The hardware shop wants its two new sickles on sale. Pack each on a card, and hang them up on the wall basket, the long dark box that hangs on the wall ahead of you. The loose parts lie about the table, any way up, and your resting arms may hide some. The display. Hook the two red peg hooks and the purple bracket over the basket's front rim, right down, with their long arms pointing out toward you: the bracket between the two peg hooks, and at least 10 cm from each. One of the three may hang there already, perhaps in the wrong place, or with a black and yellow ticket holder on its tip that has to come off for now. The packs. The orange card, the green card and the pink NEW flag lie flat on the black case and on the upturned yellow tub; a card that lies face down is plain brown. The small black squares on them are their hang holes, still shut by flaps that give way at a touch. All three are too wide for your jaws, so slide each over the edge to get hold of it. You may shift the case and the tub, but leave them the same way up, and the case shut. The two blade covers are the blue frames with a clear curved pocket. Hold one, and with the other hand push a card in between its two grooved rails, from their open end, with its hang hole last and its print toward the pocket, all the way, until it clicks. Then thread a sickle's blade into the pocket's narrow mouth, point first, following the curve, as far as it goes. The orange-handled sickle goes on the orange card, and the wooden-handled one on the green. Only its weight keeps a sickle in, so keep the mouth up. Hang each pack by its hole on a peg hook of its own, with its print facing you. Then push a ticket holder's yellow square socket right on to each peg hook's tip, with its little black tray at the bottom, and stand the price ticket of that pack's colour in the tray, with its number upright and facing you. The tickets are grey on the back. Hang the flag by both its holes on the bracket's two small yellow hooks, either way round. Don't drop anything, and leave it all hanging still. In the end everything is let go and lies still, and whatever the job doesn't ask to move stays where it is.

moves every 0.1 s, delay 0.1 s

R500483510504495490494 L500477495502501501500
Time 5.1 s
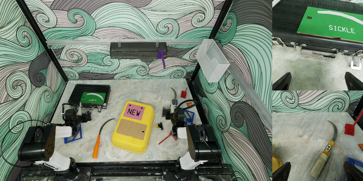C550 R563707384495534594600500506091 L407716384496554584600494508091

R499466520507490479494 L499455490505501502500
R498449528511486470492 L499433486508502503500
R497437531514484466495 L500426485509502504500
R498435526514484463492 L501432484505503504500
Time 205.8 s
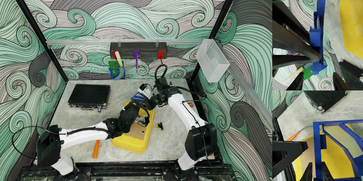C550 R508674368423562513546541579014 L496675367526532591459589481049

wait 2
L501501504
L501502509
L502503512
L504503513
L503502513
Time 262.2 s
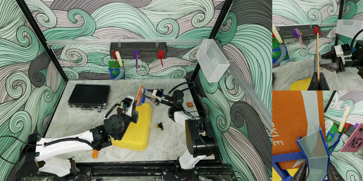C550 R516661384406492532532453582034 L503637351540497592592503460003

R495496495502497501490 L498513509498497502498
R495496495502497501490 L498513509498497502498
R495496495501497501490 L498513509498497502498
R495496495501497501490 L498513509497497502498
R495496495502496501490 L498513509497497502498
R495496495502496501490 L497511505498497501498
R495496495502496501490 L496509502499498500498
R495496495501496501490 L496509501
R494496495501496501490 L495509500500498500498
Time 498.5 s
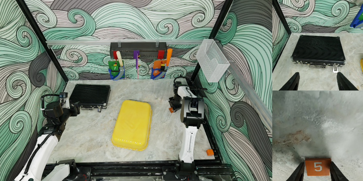C550 R572726390504600506529505405042 L407671373497539592600502503063

R500491497
R500480497
R499469497
R500458498
R500462502
R501470501
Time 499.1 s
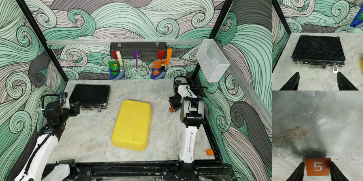C550 R572721389504600503530502404042 L407671373497539592600502503063

R501476500
R501477502504501500490
R501477504504501500490
R501477505505501500490
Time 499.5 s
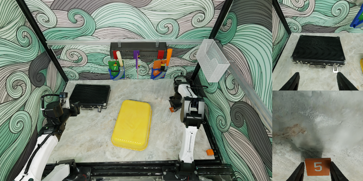C550 R572721388504600501530499404042 L407671373497539592600502503063

R501478506505500499490
R501483505504500499490
R501491503
hold
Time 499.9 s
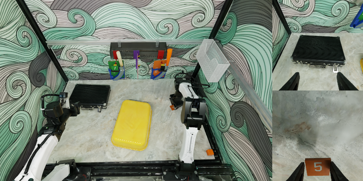C550 R572715390504600506530504405042 L407671373497539592600502503063

R501504499
R501504499
R501504499
R501504500
R501504500
R501503500
R501503499
R501503500
R501503500
R500503500
R500503500
R500503500
R500503500
R500503500
R500503500
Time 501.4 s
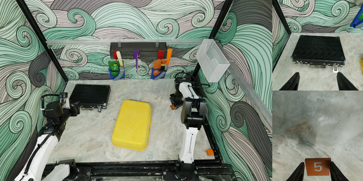C550 R572715389504600505530503405042 L407671373497539592600502503063

hold
hold
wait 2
R494484503509494494490
R488469505518488488490
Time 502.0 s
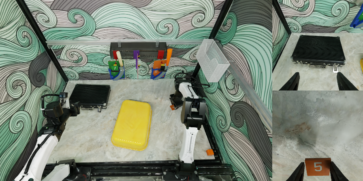C550 R572716389505600505530503405042 L407671373497539592600502503063

R482452507526482482490
R482434516534478479490
R486428523537477478490
R489433523536478477490
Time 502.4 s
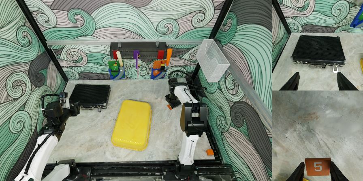C550 R565706388516595525547515413042 L407671373497539592600502503063

R490438521534479477490
R488438520534479476490
R487433521536478476490
R486429521537478476490
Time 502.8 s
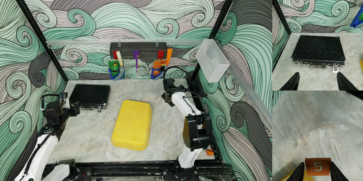C550 R559691390525577559572526436042 L407671373497539592600502503063

R486426521538478477490
R484423520538479477490
R483421519539478477490
R481419517539478477490
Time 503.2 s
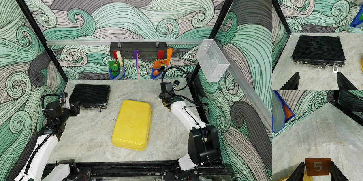C550 R555677394521551583590524462042 L407671373497539592600502503063

R481417515540478477490
R480415513540478477490
R478415512539477478490
R476415510538476479490
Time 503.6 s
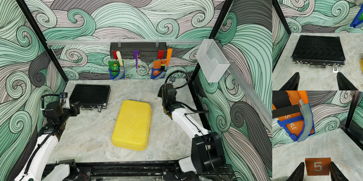C550 R551665398513526596598512484042 L407671373497539592600502503063

R480425518532481485490
R486436525525486490490
R491453520518492494490
R493464511513494497490
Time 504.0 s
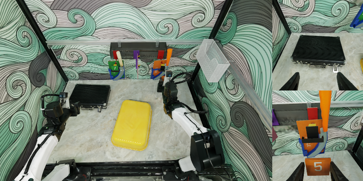C550 R547651406499503600600500501042 L407671373497539592600502503063

R494470500511495499490
R496470499510496500490
R497470499510496500490
R497471499510497500490
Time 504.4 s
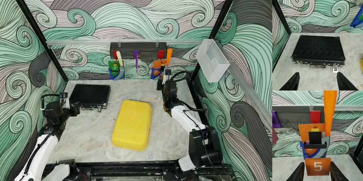C550 R546650407497502600600498503042 L407671373497539592600502503063

R498474498509497500490
R499480498507498500490
R500486497505499500490
R500490497503500501490
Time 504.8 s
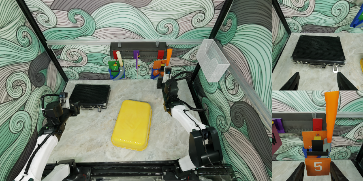C550 R545646407494496600600498506042 L407671373497539592600502503063

R500493497
R501496498
R500499499
R500501500
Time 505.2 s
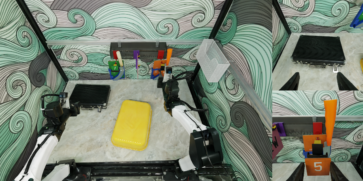C550 R545643407494493600600498506042 L407671373497539592600502503063

R500502500
R500502500
R500502500
R500502500
R500502500
R500502500
R500502500
R500502500
hold
R500495504503500500490
R500488508507500501490
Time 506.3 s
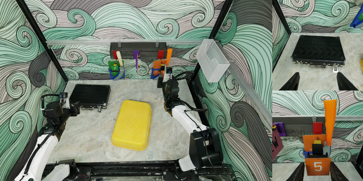C550 R545643407494494600600499506042 L407671373497539592600502503063

R500483513509499501490
R499483517510499501490
R500493520507500501490
R500501520504500500490
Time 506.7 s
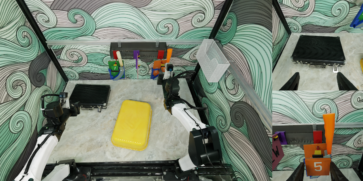C550 R545637410495484599600500505042 L407671373497539592600502503063

R500505518
R501506516
R500506515
R500507513
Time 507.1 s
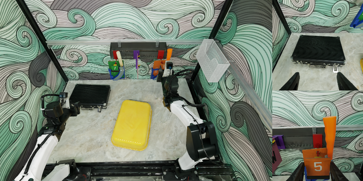C550 R545636414495482598600500505042 L407671373497539592600502503063

R499508514
R500510514
R500510513
R500511510
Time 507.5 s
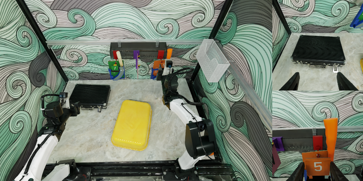C550 R545636416495482598600500505042 L407671373497539592600502503063

R500510508
R500509507
R500509507
R500510507
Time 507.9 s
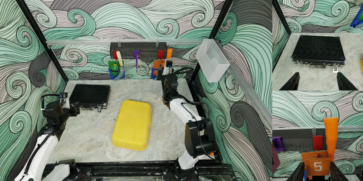C550 R545636416495482598600500505042 L407671373497539592600502503063

R500509506
R500506503
hold
R499502501
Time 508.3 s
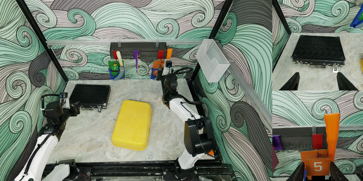C550 R545638418495483598600500505042 L407671373497539592600502503063

R499505500
R499508500
R500511500499499500490
R500516500
R499516500497500500490
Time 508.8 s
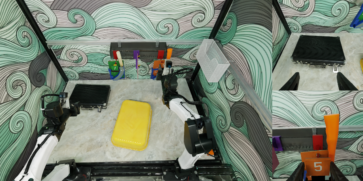C550 R545638418494481598600500506042 L407671373497539592600502503063

R499518500495500499490
R500520501494500499490
R499520501494500499490
R499523501493500499490
R499526502492500499490
R499526502492500499490
R499526501492500499490
R499526501492500499490
R499526501492500499490
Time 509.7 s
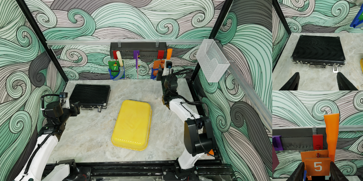C550 R545638418494481598600500506042 L407671373497539592600502503063

R500524501492500499490
R500524501492500499490
R500520501493500500490
R500512500496501500490
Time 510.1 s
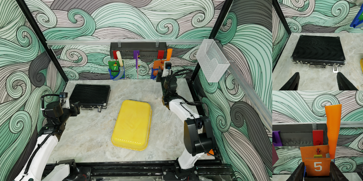C550 R545643418494486599600500506042 L407671373497539592600502503063

R500503499
R500503500
R500503500
R500503500
R500503500
R500503500
R501503500
R501503500
R501503500
R501503500
R501503500
R501503500
R501503500
R501503500
R501503500
R501503500
R501502500
R499501500
R497499500500499500490
R498499500500499500522
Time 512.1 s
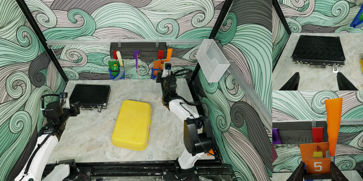C550 R545643418494486599600500506042 L407671373497539592600502503063

R498499501500499500522
R498499500500499500520
R497486500505499501500
R497478500508498501500
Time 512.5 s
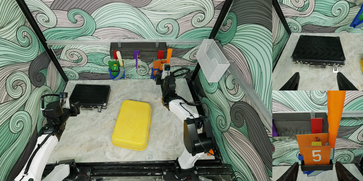C550 R546650418495496600600499504062 L407671373497539592600502503063

R496475500510498501500
R496474491510498501500
R496475484510498501500
R497478478508498501500
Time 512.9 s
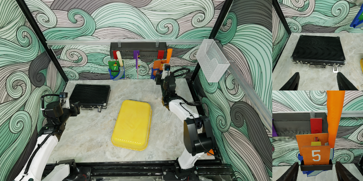C550 R546649418495494600600499504062 L407671373497539592600502503063

R498475480508498501500
R499469481509499501500
R499471483509499501500
R498476483508499501500
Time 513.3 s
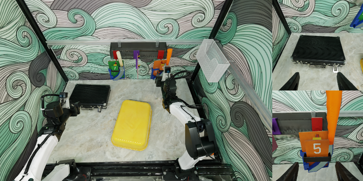C550 R545649413494494600600499505062 L407671373497539592600502503063

R499477484507499501500
R500476484508499501500
R500476484508500501500
R500477484507500501500
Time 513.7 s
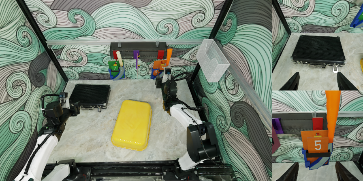C550 R545649410494494600600499506062 L407671373497539592600502503063

R499477488507500501500
R500477491507500501500
R501479493507500501500
R501480493507500501500
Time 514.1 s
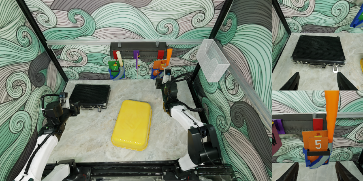C550 R545648409494493600600500506062 L407671373497539592600502503063

R500481493506500501500
R501480493507500501500
R500480494506500501500
R500485496505500501500
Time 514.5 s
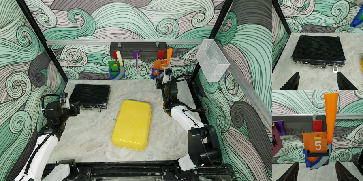C550 R545645407494490599600500506062 L407671373497539592600502503063

R500493498
hold
hold
R500502501
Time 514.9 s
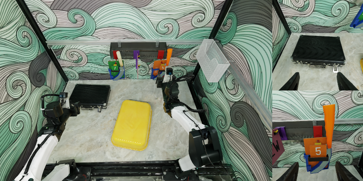C550 R545643407494487599600501506062 L407671373497539592600502503063

R500502501
R500502501
R500502501
R500502501
R500502501
R500502501
R500502501
R500502501
R500502501
R500502500
R500502500
hold
R500502501
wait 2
R512516483493500499500
R524530465485500499500
R532540449480500499500
R535538444479500500500
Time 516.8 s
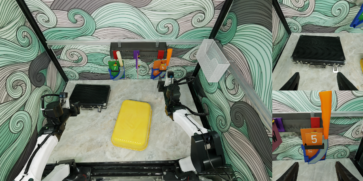C550 R552650398496499600600499504062 L407671373497539592600502503063

R531543444477498500500
R528553446474497500500
R528559445471496500500
R526561444471496500500
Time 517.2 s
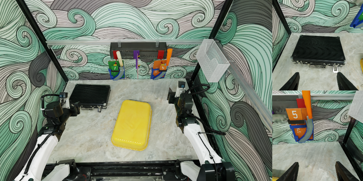C550 R565660381500519598600500501062 L407671373497539592600502503063

R514546460478495500500
R500532477485494500500
R492519491491494501500
R493511496495495501500
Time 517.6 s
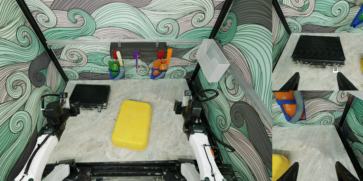C550 R570669371499535594600500501062 L407671373497539592600502503063

R495505498498496500500
R496503499499497500500
R496502500
R498501500
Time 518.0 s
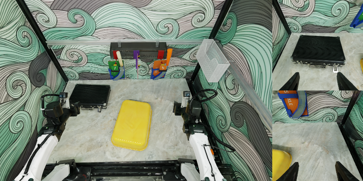C550 R569670371496537593600500504062 L407671373497539592600502503063

hold
hold
hold
hold
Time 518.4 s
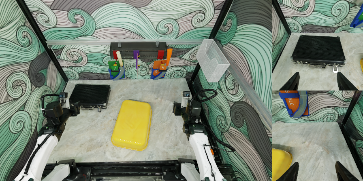C550 R569671371496537593600500504062 L407671373497539592600502503063

hold
hold
hold
hold
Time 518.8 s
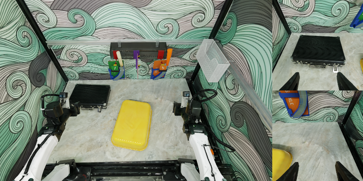C550 R569671371496537593600500504062 L407671373497539592600502503063

hold
hold
hold
hold
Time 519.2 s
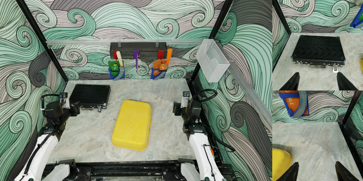C550 R569671371496537593600500504062 L407671373497539592600502503063

hold
hold
hold
hold
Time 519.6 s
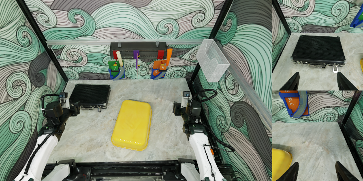C550 R569671371496537593600500504062 L407671373497539592600502503063

done
